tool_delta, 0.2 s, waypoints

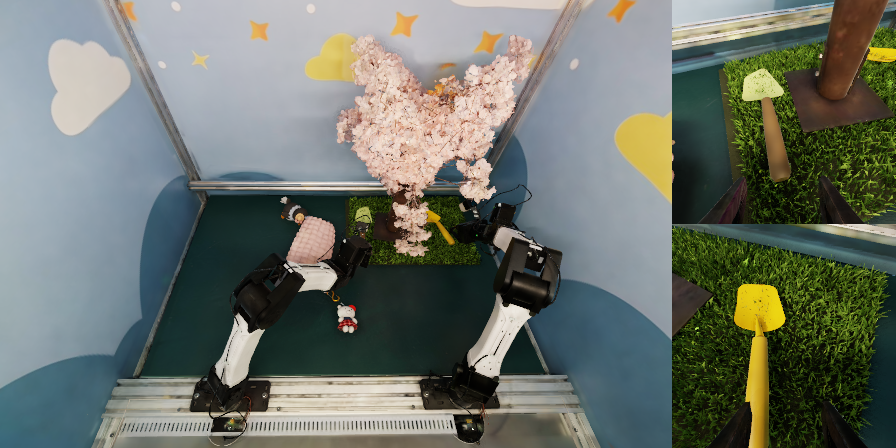R 472 804 657, -25 67 70, 94 0 34, 51. L 99 796 578, 32 43 84, 93 1 -36, 52. Camera 875, 1 77 64, 100 -2 0

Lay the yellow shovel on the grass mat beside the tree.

R487515455501502501501 L500500500500500500501
